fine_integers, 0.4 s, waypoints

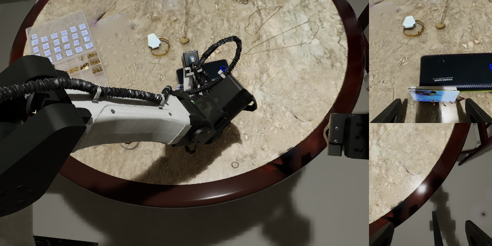R 262 -266 123, 48 -1 -88, 0 -100 1, 89. L 391 47 44, 80 26 -54, 29 -96 -4, 77. Camera 42 -13 568, 44 11 -89, 10 -99 -7
26195,-26635,12256,30335,-35,7830,8877,39089,4712,4401,-25926,-3536,-14064,7716

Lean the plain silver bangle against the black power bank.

26182,-26640,12250,30347,-27,7814,8988,35606,7502,6006,-28695,-1642,-11109,7738
